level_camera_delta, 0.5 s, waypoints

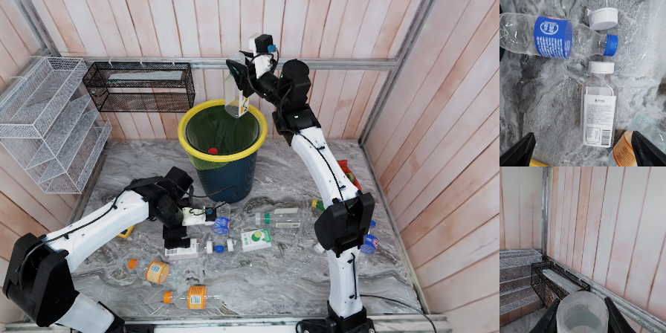R -31 363 655, -72 -25 65, 68 -9 73, 39. L -185 755 375, 18 98 11, 12 9 -99, 90. Camera 874, 1 77 64, 100 -1 0

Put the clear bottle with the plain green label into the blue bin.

R507472501510504508472 L493523483487503509501
